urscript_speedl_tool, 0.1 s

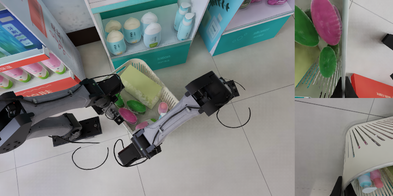R 12 834 28, 9 100 5, -42 -1 91, 5. L -176 837 192, 1 100 6, -76 5 -65, 3. Camera 854, 0 97 26, 100 0 0

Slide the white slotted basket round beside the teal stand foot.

speedl(in_tool([-0.057, -0.017, 0.002, -0.02, 0.02, -0.30]), a=5) # right
rq_move(255) # right
speedl(in_tool([0.039, 0.022, -0.001, 0.03, -0.02, -0.31]), a=5) # left
rq_move(255) # left
